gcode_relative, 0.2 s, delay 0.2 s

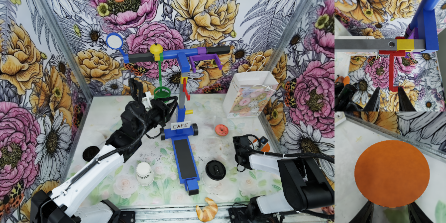R 284 -396 31, 42 -67 -61, -85 -53 0, 49. L 328 30 392, 67 -74 1, 0 1 100, 27. Camera -109 72 860, 64 -2 -77, -3 -100 0

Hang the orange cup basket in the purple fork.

T1 G91 G1 X0.0 Y0.0 Z0.0 A0.0 B0.0 C0.0 S3.0
T2 G91 G1 X0.0 Y0.0 Z0.0 A0.0 B0.0 C0.0 S27.4
